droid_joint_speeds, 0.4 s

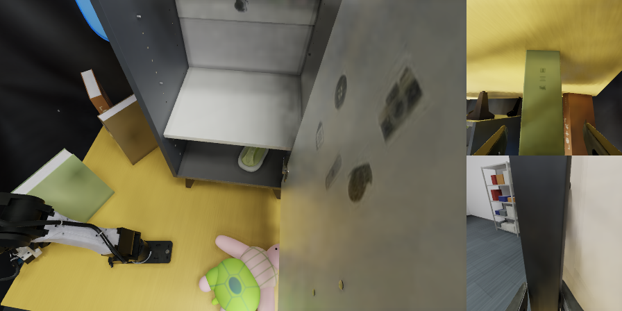R joints 175 44 79 -36 59 1, -149 -153 488, -45 89 -1, 89 45 0, 28. L joints 95 115 80 -88 38 -45, 79 572 92, 64 -37 -67, 48 88 -2, 71. Camera -165 -6 834, 55 2 -84, 0 -100 -2

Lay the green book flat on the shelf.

[0.00, 0.00, 0.00, 0.00, 0.00, 0.00, 1.00, -0.09, -0.03, -0.04, 0.03, 0.01, -0.03, 0.22]
